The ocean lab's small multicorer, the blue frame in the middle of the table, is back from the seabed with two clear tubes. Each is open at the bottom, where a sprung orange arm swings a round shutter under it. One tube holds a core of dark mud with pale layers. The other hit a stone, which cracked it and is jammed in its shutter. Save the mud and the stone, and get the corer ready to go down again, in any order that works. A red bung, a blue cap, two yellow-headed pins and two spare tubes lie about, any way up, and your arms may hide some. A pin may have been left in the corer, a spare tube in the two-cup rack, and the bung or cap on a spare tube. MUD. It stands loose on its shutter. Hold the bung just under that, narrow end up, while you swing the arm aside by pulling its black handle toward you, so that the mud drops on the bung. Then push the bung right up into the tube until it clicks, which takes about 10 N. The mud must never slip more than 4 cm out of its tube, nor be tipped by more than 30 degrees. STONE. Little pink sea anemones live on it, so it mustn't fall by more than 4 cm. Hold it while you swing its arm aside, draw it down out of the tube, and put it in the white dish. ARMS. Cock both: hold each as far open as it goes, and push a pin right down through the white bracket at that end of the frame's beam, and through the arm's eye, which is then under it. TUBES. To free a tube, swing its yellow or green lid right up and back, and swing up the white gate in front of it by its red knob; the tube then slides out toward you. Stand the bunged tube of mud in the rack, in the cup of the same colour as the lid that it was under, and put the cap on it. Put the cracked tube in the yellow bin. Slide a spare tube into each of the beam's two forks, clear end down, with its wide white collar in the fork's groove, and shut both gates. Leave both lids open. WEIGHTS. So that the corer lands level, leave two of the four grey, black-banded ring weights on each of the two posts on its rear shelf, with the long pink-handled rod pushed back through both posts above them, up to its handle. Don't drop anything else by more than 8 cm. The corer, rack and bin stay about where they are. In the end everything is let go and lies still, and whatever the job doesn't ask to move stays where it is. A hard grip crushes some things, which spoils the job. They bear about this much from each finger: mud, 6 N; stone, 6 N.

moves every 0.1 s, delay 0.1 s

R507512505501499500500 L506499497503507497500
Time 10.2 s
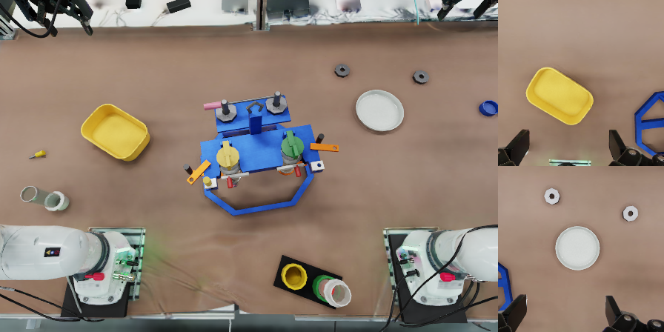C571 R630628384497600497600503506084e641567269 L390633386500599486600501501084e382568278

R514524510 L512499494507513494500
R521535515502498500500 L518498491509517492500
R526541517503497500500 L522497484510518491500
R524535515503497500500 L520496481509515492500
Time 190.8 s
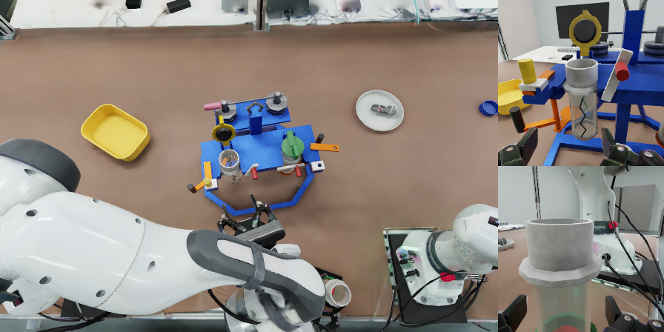C571 R563711227586517548549500413084e590623192 L493673287466534588594504534070e426579261

L504508518505503497500
L503506517503503498500
L503506517502503500500
L502505518502503500500
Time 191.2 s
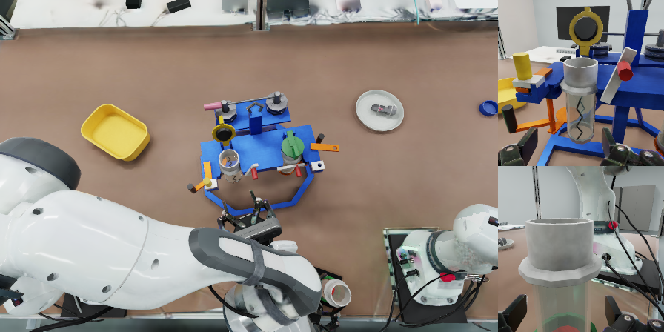C571 R563711227586517548549500413084e590623192 L492675290467533589594501534070e426579261

L501504519502503500500
L501504519502503500500
L501502517502503500500
L501501515502503501500
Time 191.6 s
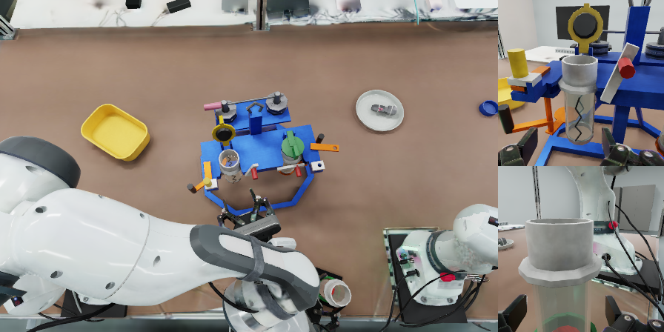C571 R563711227586517548549500413084e590623192 L492676291468532589594500534070e426579262

L502500514502503501500
L502499513502503500500
L503499513
L502499513
L502499513
L502499513
L502499513
L502499513
L501500511
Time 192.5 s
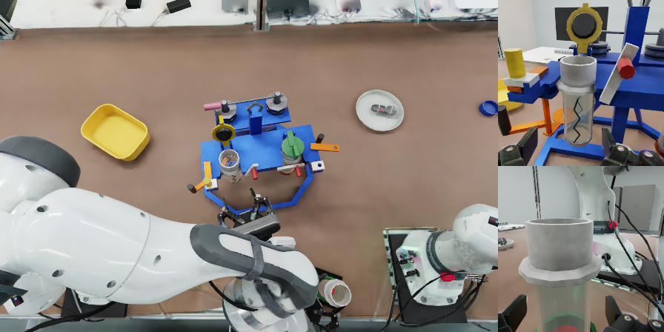C571 R563711227586517548549500413084e590623192 L493676293469531590594500533070e426579262

L500499508
L500498504
L501497501
L501497500
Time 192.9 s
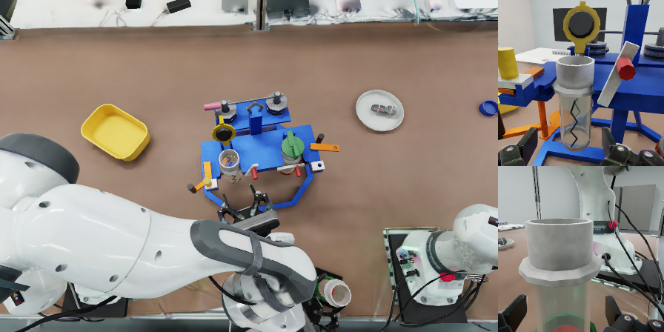C571 R563711227586517548549500413084e590623192 L492677295469531590595499533070e426579263

L501497500
L501497500
L501497500
L501497500
L501498500
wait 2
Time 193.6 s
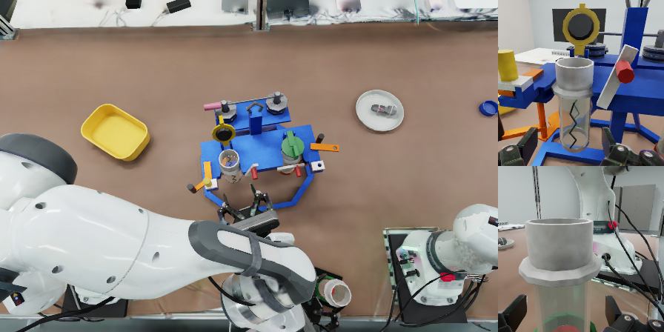C571 R563711227586517548549500413084e590623192 L493676295470531590595499532070e425579262

hold
hold
L497504510
L494507521
R500500500500500500460 L491510530
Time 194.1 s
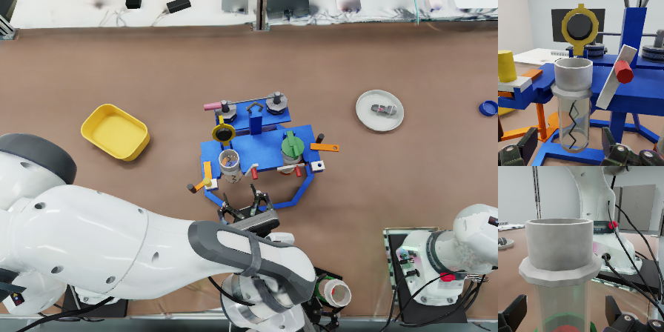C571 R563711227586517548549500413084e590623192 L493677296470531591595499531070e425578263

R500500500500500500460 L489512535
R500500500500500500460 L488511535
R500500500500500500460 L488510532
R500500500500500500460 L489508526
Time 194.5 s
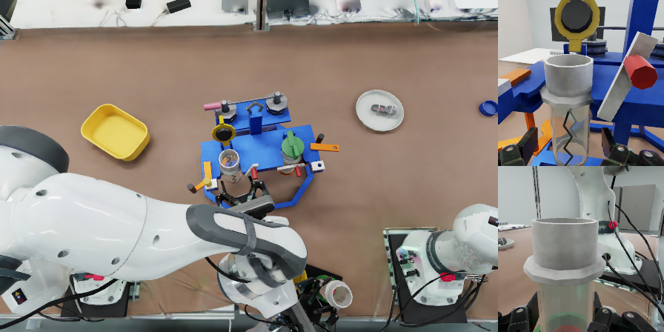C571 R563711227586517548549500413054e590623192 L490680307470531590595500532070e424578265

R500500500500500500460 L491506521
R500500500500500500460 L493504516
L494503513
L496501509
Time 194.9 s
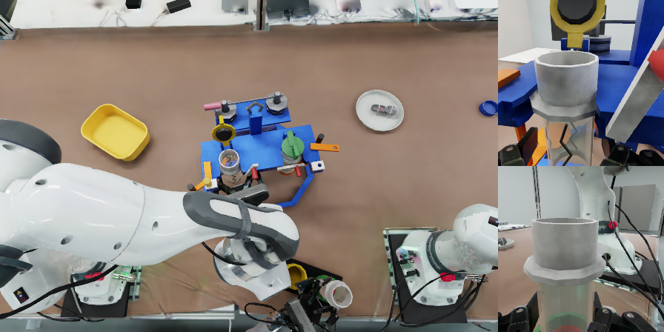C571 R563711227586517548549500413054e590623192 L487682313470531590595500532070e422577266

L498500505
L499500503
hold
R500488500
